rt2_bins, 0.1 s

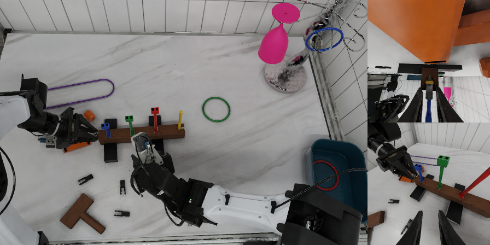R 250 73 110, 71 50 -49, 53 -84 -9, 29. L 331 213 55, 3 -73 -68, 100 8 -5, 23. Camera 0 11 849, 42 -7 -90, -3 -100 6

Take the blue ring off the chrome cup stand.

0 128 117 129 136 129 121 172 127 131 132 128 128 128 190
